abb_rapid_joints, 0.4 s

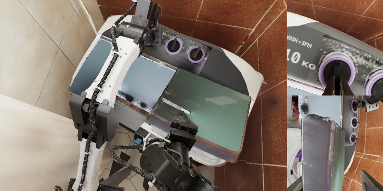R joints 57 74 51 -28 42 -40, 270 -23 586, 82 3 -58, 57 -17 80, 81. L joints -12 145 139 -48 0 -16, 612 95 518, 58 -13 -81, 1 -99 16, 9. Camera 186 25 1102, 29 11 -95, 15 -99 -7
T_ROB_R: MoveAbsJ [56.9,73.6,51.1,-28.2,41.9,-39.6], vmax, fine, tool0;
T_ROB_R: g_MoveTo 81.4;
T_ROB_L: MoveAbsJ [-12.2,144.5,138.7,-48.2,-0.1,-15.7], vmax, fine, tool0;
T_ROB_L: g_MoveTo 9.2;

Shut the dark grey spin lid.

T_ROB_R: MoveAbsJ [56.7,79.4,41.5,-16.9,38.5,-34.4], vmax, fine, tool0;
T_ROB_R: g_MoveTo 93.2;
T_ROB_L: MoveAbsJ [-12.2,144.2,139.4,-48.8,0.1,-15.1], vmax, fine, tool0;
T_ROB_L: g_MoveTo 20.2;
